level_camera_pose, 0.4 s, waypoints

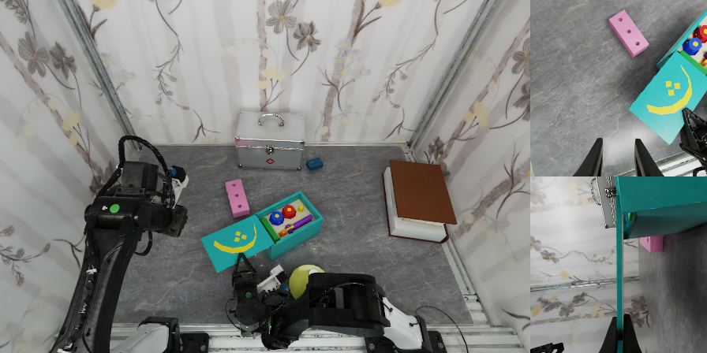R -65 771 332, -19 2 98, -12 99 -4, 6. L -212 618 368, 17 86 49, 95 -1 -32, 29. Camera 881, 0 78 63, 100 0 0
R484693333481502598488599496006 L447655342517586549595499468029

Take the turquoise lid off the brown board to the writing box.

R484695333481503598491599495000
